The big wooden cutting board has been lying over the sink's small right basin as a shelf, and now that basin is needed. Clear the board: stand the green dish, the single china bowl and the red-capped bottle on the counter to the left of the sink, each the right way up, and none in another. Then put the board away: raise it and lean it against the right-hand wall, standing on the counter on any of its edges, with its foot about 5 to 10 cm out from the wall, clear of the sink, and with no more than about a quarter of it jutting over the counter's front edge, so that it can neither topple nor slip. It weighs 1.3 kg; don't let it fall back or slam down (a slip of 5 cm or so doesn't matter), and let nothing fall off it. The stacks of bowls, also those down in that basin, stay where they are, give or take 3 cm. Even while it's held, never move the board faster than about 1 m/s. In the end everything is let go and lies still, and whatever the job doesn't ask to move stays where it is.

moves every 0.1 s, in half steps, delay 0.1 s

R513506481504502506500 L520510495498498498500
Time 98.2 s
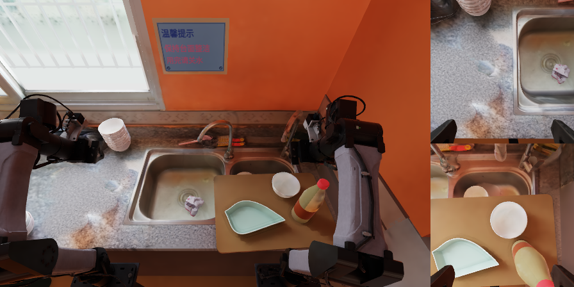C547 R574626356499589545600502499092 L394625358504588547600498494092

R524510463507504512500 L542518490
R529512443515504517495 L563528483494498496494
R523502433527502519495 L573524479496494496494
R509502430539498518495 L571522479498490496494
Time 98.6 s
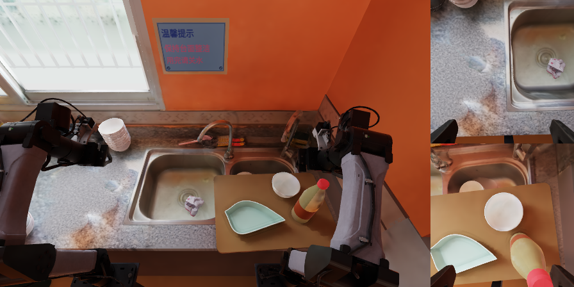C547 R582631347497589545599509490088 L403630356507590542600496492087

R501502434547498518500 L569524479496486496500
R492504448555496512500 L567526479496484494494
R486502461560494505500 L567526481496484494500
R483498475562494495500 L567526479496482494494
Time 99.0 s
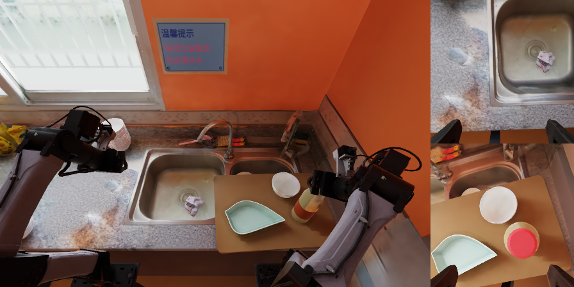C547 R585636333496578562596519481086 L416635352508592537600494493080

R483492483564494489500 L567526479496482494500
R484488493563496479495 L565526479496482492495
R486488495561498475495 L565528481494482492500
R486488501559498467500 L567530483494482492495
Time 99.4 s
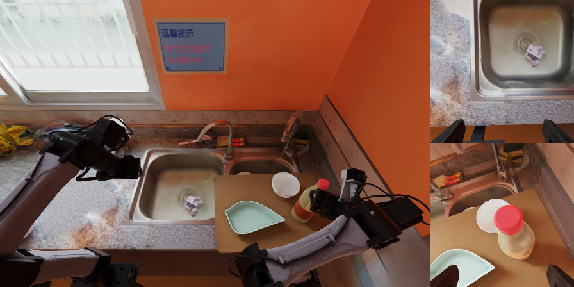C547 R586640327508560579595519476082 L429640348510593534599490497074

R490484500554500463500 L569534485492482492500
R490486502550500462500 L571540485490484494494
R492486502548504460500 L571542485488484495500
R482482509537498470500 L571540485490484494495
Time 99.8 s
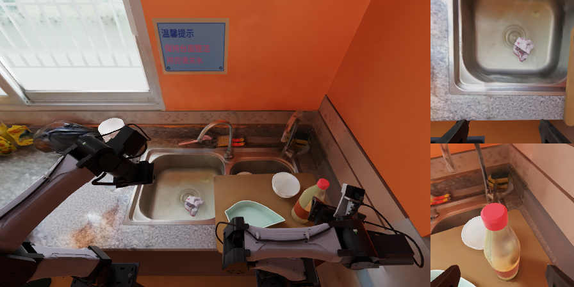C547 R590642325525541588595506470082 L441645345513595530599486502067

R477474513527492481500 L571540485490484492500
R477470515520488489500 L571540483490484492494
R479476513518492495500 L573540483490484492500
R482478511516494501500 L577540480488486493494
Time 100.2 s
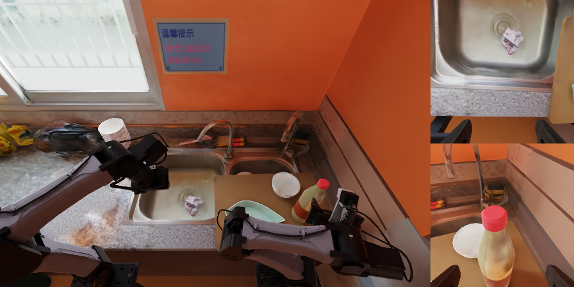C547 R589641325527534590596498472082 L453651342516595526598482507061

R484480511516496503500 L577542480488486493500
R488484509512496505500 L579540478488488493495
R492488504508498504500 L581538476488488491500
R494494502506500504500 L583536474485490489495
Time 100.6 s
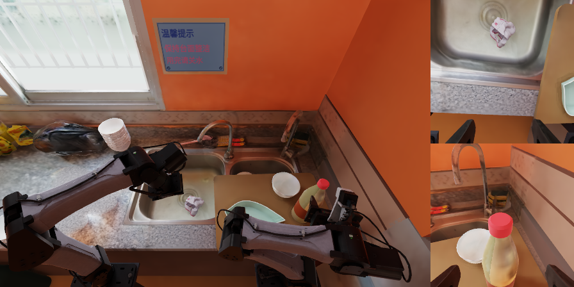C547 R587639326525529592596500474082 L465658339517596521597480513055

R496496502 L585532476487490487500
L587530476487490487494
L591526478489490486500
L593524478489492486495
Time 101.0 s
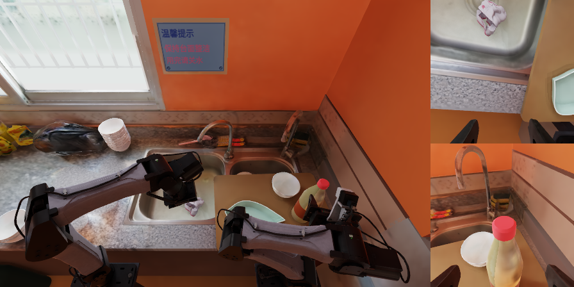C547 R586639327525527593596503474082 L477665335519597516596478518048

L595522480489492484500
L595522478489492484494
L593522476489492486500
R504502498 L569512481491494488500
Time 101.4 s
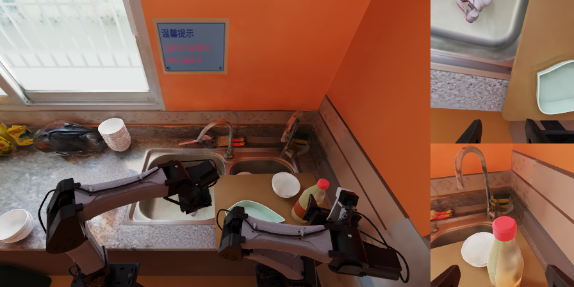C547 R586638327525527593596503473082 L490670333524596513594474522041

L563510483492496490500
L557508485494496492500
L559512483494496492500
L545512482494498494500
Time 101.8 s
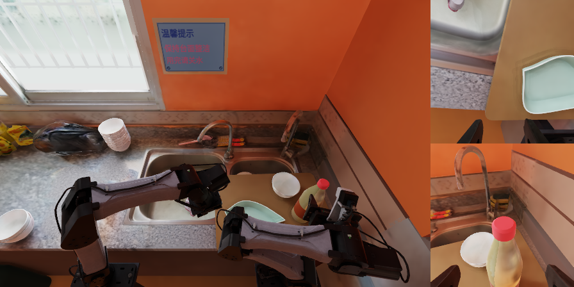C547 R586638327525527593596502473082 L498673331527596512592471525041

L539508484494498496494
L537504486494500496494
L537504486496500496500
L531506485496502496500
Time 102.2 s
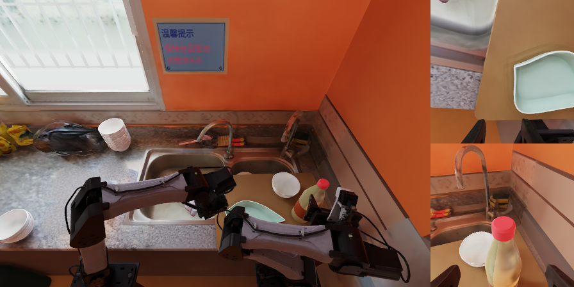C547 R587638327525527593597501474082 L502675330528595511591470527036

L529506485
L529506487496500496500
L531506487494500496500
L529504485
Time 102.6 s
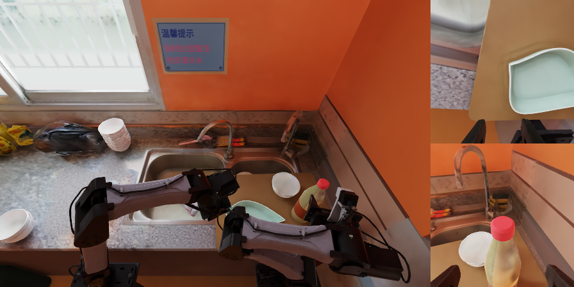C547 R587638326525527593596500474082 L504676330529595511591469528036

L523502487
L517500487
L513498487
L514498489
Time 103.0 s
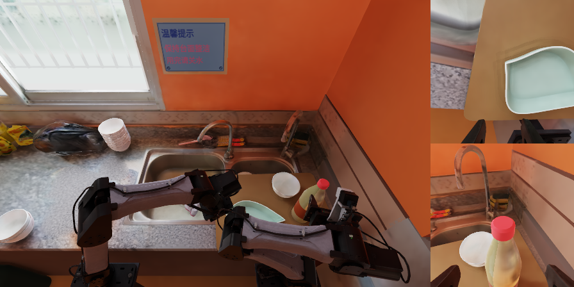C547 R587639326525527593596501474082 L506676329530595510591469529036

L514500489
L510500490
L502504492
L498502494
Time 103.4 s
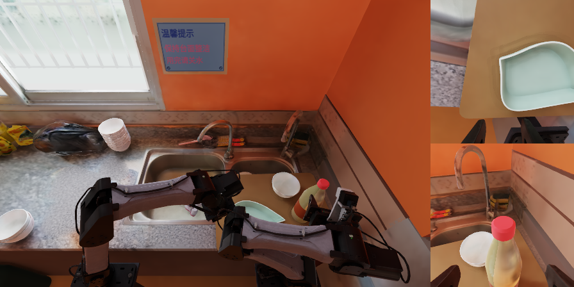C547 R587639326525527593596501474082 L508676328531595509590468528036

L496502498
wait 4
R503512512 L500518500
R507522524498500498500 L504534500500502502500
R516532539 L510556500
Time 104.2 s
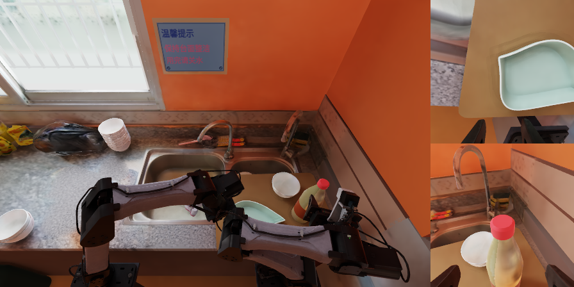C547 R585642328521529593597505477082 L508677328530595509591468528036

R538520544500510494500 L512572499
R562508547504520496500 L514582501
R574494549508528492500 L516582503
R572480545511530483500 L518570505
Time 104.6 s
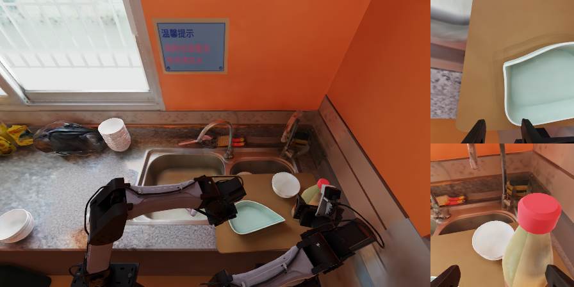C547 R583652336512535593599507485082 L510687328528596507592471528036

R566474543513526481500 L518560505
R558476537513522485500 L514548505
R548476532513518485500 L510542504
R535474520513514487500 L504530502
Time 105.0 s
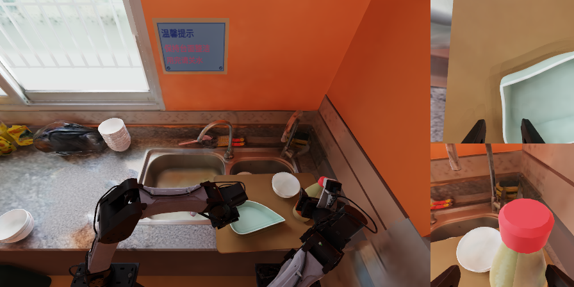C547 R589653342519535592597505477082 L512694329529595508591470527036

R525470513513510485500 L500524500
R520466509513508485460 L498518498502502500465
R516466507511506485460 L496516498500502500465
R510470508511504487460 L494518498500502502488
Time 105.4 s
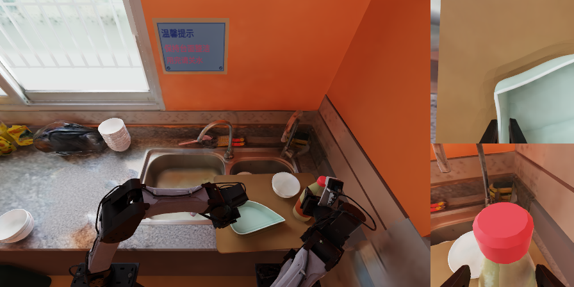C547 R591653342523534591597504474053 L514695329531595508591468527004

R508472508511502487460 L492518496
R508472508511502487460 L492518496
R508472508509502488460 L490516496
R506472506509502488490 L490516496
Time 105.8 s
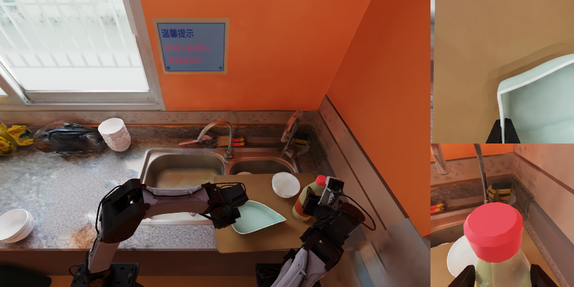C547 R591653343523534591596505473053 L514695329531595508591468527004

R506472504507500488490 L490516496
R508462504507500488490 L490504496
R506452502508500490490 L490490496
R506434504508500490490 L490470496
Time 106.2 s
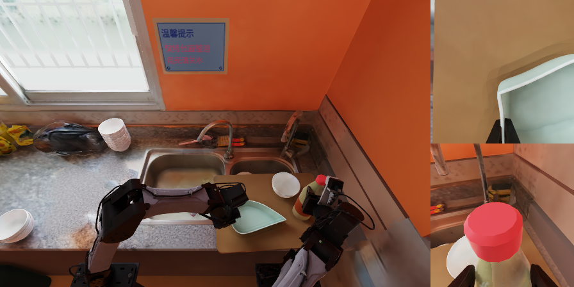C547 R591653343524533591596505473053 L514695329531595508591468527004

R504418502508500490490 L492450496
R504396502507500488490 L492428498
R502374502511500485490 L494410498
R500372504515498481490 L500418500
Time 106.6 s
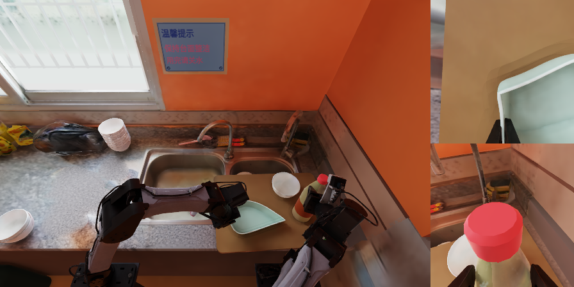C547 R592651343524538589595508471053 L512693328527596506592473528004

R498382504517496479490 L504426504504502492497
R496400502515496481490 L510436506506502490497
R494410502513496483490 L514436507507502488497
R494410502515496483490 L516436509507502486497
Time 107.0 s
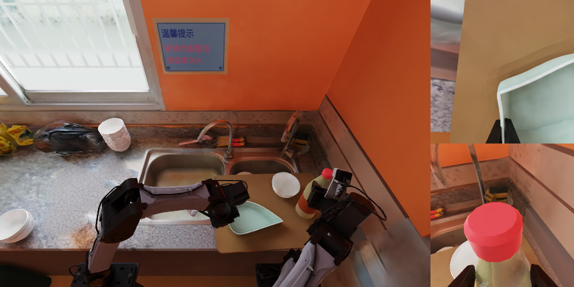C547 R593644343525538589595507471053 L511691328524597505593475528004

R494406504517494481490 L516436509507502486497
R494408504517494481490 L518438509507502486497
R494410504517494481490 L516448507505500488497
R494414504517494481490 L512468505504500492497
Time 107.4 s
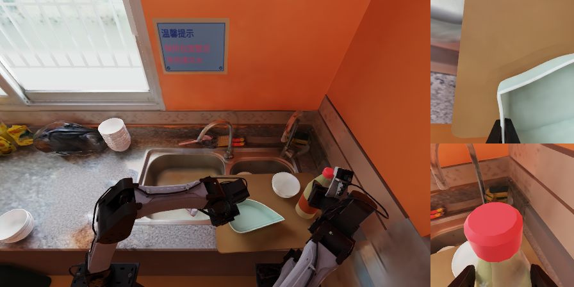C547 R593643343525538589595507471053 L512684329529596507592470527004

R494416504517494481490 L502494502
R494418504517494481490 L496510500
R494416504519494479490 L496512500
R494422504517494481490 L498512500
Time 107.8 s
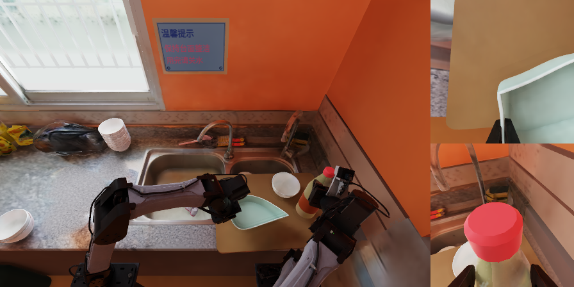C547 R593641343525538589595507471053 L513682329530595508591469527004

R494442504513494485490 L498512500
R496458504511496487490 L498512500
R496476504508496492490 L498512500
R498488502504498496490 L498510500
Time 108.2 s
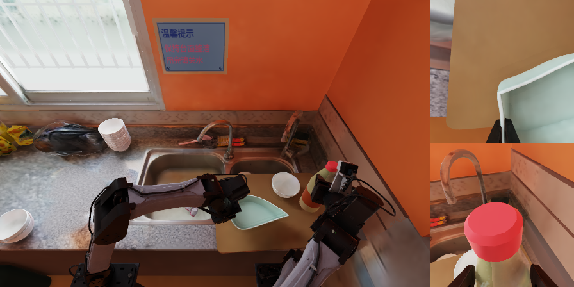C547 R592634344525532591596503473053 L513682329530595508591469526004

R500494500 L498510500
R500496498 L498510500
R500496498 L498510500
L498510500
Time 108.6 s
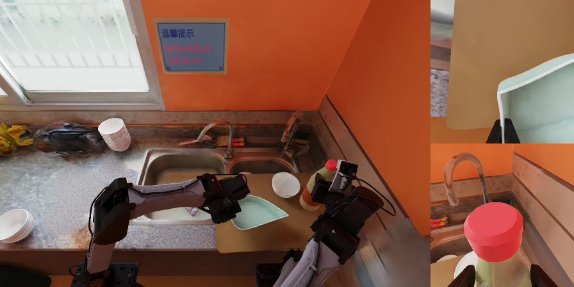C547 R592634344524531592597503474053 L513682329530595508591469526004

L498510500
L498510500
L498510500
L498510500
L498508500
L498506500
hold
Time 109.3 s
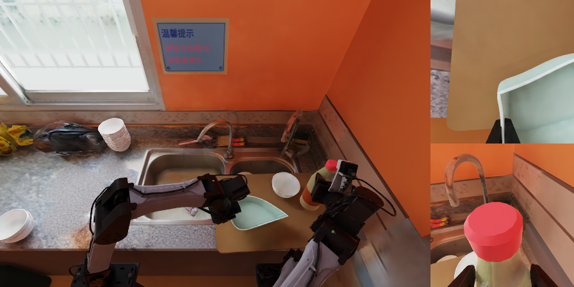C547 R592633344524531592597502474053 L512683329529595508591470527004

hold
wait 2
R477502513500496500490 L474500503502498498497
R451506526500492500490 L448500506502494498497
R432508537500488500490 L424492507502492498497
